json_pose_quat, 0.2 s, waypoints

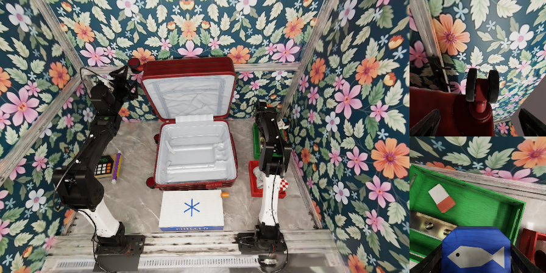R 490 -445 119, 8 -52 -85, -99 -17 1, 72. L 557 243 479, 95 -25 21, -20 6 98, 91. Camera -135 -72 897, 64 0 -77, -2 -100 -2
{"right": {"position": [0.490, -0.445, 0.119], "rotation": [0.180, 0.735, -0.619, 0.209], "gripper": 0.072}, "left": {"position": [0.557, 0.243, 0.479], "rotation": [0.617, 0.499, 0.385, 0.471], "gripper": 0.091}}

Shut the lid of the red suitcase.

{"right": {"position": [0.501, -0.494, 0.095], "rotation": [0.171, 0.724, -0.641, 0.189], "gripper": 0.031}, "left": {"gripper": 0.092}}
